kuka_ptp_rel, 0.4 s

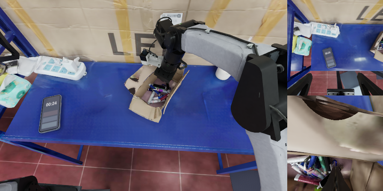R joints 30 137 120 -61 -3 -34, 441 -45 51, 14 15 -98, 89 -45 6, 2. L joints 13 77 100 -83 8 11, 281 354 322, 49 -1 -87, 0 -100 1, 92. Camera 49 -2 548, 52 5 -85, 6 -100 -3

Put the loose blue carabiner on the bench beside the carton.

R: PTP_REL {A1 1.25, A2 -1.94, A3 -3.07, A4 2.90, A5 3.34, A6 2.58}
R: GRIP(0.8)
